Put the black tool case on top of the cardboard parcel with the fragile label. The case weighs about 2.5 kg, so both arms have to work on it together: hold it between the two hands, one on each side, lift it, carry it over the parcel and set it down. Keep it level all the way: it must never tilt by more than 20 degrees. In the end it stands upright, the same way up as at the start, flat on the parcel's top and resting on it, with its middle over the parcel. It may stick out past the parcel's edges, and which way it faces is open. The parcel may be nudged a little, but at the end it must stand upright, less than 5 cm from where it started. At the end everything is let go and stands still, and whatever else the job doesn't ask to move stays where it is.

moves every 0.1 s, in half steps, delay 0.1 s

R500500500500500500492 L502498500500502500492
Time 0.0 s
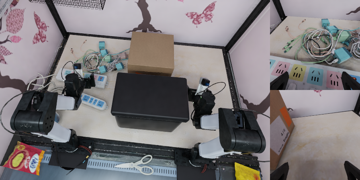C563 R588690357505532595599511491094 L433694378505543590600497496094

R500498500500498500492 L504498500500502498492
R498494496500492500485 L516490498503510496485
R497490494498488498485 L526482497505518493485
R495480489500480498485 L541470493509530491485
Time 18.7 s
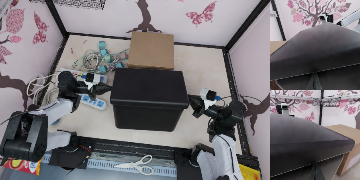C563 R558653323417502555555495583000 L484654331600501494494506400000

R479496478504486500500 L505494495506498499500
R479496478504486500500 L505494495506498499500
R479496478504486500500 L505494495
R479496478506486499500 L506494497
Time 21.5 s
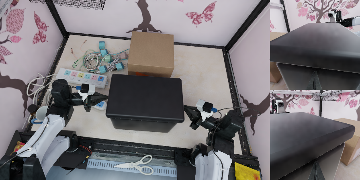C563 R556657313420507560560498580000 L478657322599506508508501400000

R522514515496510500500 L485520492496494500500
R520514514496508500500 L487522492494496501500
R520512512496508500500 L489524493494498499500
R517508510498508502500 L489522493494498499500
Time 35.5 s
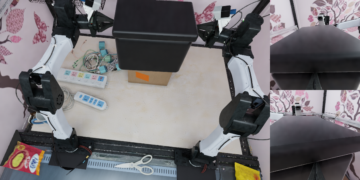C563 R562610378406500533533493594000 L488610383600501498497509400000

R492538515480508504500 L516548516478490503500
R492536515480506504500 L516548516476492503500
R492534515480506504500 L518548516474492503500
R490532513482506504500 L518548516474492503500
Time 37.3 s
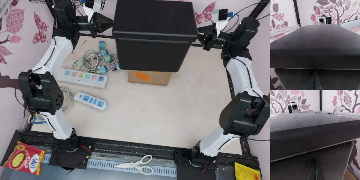C563 R563616380407501537537503593000 L487613385600502503503506400000

R547486506498520500500 L461514511482484502500
R541482503500518500500 L466510504486486502500
R534478502502516500500 L470508502486488502500
R534474500502516500500 L472510501486488502500
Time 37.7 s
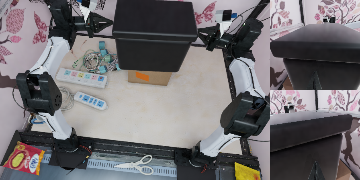C563 R568616381409502541541505591000 L483612386600502507507504400000

R534474498502516500500 L470512504486488502500
R532472498504516500500 L472514503486488502500
R526472497504514500500 L478514503486490502500
R520472496504512500500 L484518502486492502500
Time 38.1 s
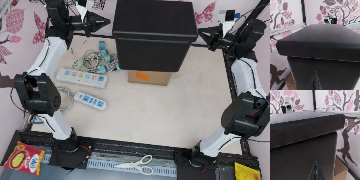C563 R570616381410502543543506590000 L480611387600502510510504401000

R518472496506512497500 L488518501488492499500
R518472496506512497500 L488518503488492499500
R516472496506512497500 L488516503488492501500
R516472496508512497500 L488508503490494501500
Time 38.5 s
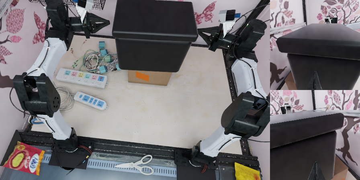C563 R571616381410502544544507590000 L480612387599502511511502401000

R513472494508510497500 L492504501494496501500
R508480497506506497500
R504492502
R502500504
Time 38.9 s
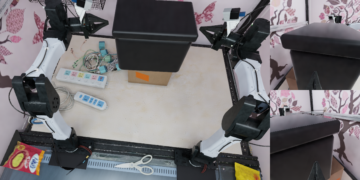C563 R572613380412502548548504588000 L478613387599503514514499401000

R500502504 L500506500
L500504500
L500504500
L500504500
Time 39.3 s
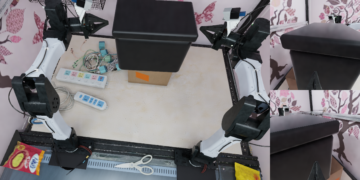C563 R573612380413502548548504587000 L478613387599503514514499401000

R500502502 L500504500
R500504502
R500506504
R500506504
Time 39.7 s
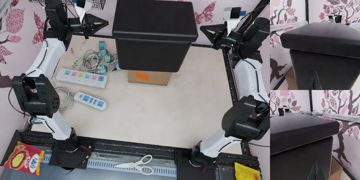C563 R573612380413502548548503587000 L478613387599503514514498401000

R500506502
R500506502
R500506502
R500506504
R500506504
R500504504
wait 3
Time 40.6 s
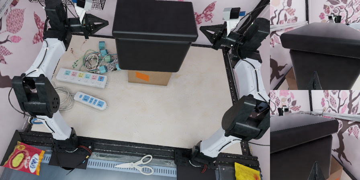C563 R573613381413502548548504587000 L478613387599503514514499401000

hold
R518486498500506502540 L482488502498494500540
R536472496500510502540 L464474504498490498540
R549454492500514502540 L452456500498486498540
R553440486502516502540 L450438490500484498540
R538444481502514502540 L463430480504488498540
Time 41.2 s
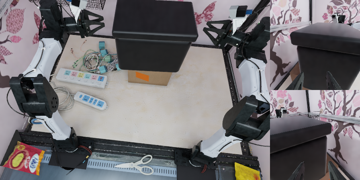C563 R580608380416501554554502584055 L471612389598503520520497402055

R523454477502512502538 L477430477506492497538
R508466479500508502521 L490446481504496500521
R499466478502504500508 L497464488502498500508
R495468478 L501474494
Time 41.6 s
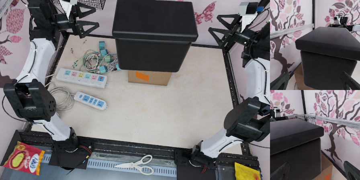C563 R583606380418501557557504582093 L468605387597502523523500403092

R496472480 L502482496
R496474482 L502482496
R496474482 L502480496
R496476482 L502482496
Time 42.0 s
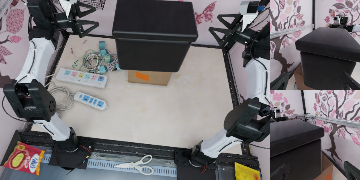C563 R583604379418501557557504582093 L468604386597502523523499403092

R497482488 L502488496
R500492496 L500496498
R502502504
R503508506
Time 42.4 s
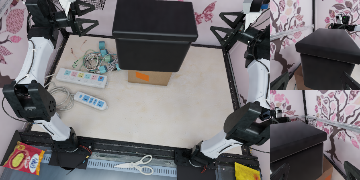C563 R582601377418500557557501582093 L468603386597502523523500403092

R503508506
R503508506
R502506504
R502508504
R500506504
R500506504
R500506504
R500506504
R500506504
R500506504
R500506504
R500506504
R500506504
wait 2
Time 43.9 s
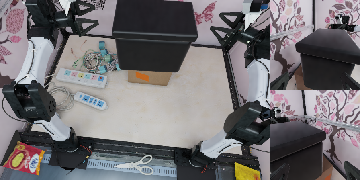C563 R583602378418500557557502582093 L468603386597502524524500403092

hold
hold
hold
hold
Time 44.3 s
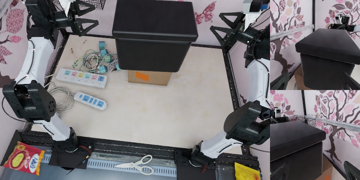C563 R583602378418500558557502582093 L468603386597502524524500403092

hold
hold
hold
hold
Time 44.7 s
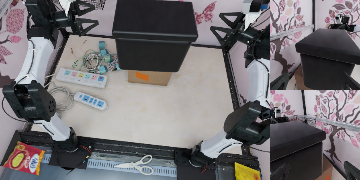C563 R583602378418500558557502582093 L468603386597502524524500403092

hold
hold
hold
hold
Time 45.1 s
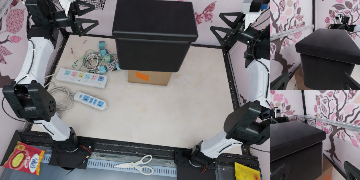C563 R583602378418500558557502582093 L468603386597502524524500403092

done
